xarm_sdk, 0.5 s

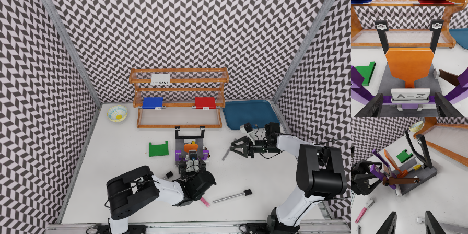R 336 -196 110, 21 91 -35, 84 -35 -42, 40. L 287 6 87, 96 -1 -29, -1 -100 0, 72. Camera -104 64 875, 64 1 -77, -1 -100 -2
right.set_servo_cartesian([336.4, -196.3, 109.7, -129.8, -57.3, 21.9])
right.set_gripper_position(365)
left.set_servo_cartesian([287.3, 5.9, 87.2, -179.8, -73.1, -0.7])
left.set_gripper_position(655)

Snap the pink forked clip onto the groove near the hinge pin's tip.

right.set_gripper_position(368)
left.set_servo_cartesian([267.1, 5.1, 95.5, -181.4, -73.4, 1.1])
left.set_gripper_position(661)
